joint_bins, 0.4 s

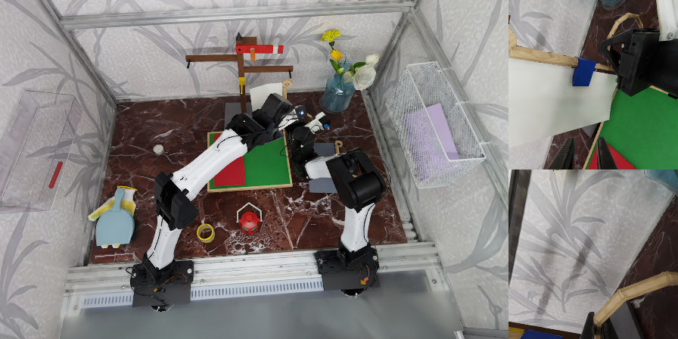R joints 22 112 50 57 25 69, 502 -182 162, 99 -6 -8, -10 -39 -92, 8. L joints -50 122 126 -50 -23 36, 413 -83 257, 71 -24 -66, -70 -33 -63, 21. Camera -135 4 987, 45 -2 -89, -7 -100 -1

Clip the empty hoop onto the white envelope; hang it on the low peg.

126 136 130 134 126 127 0 128 128 128 128 128 128 53
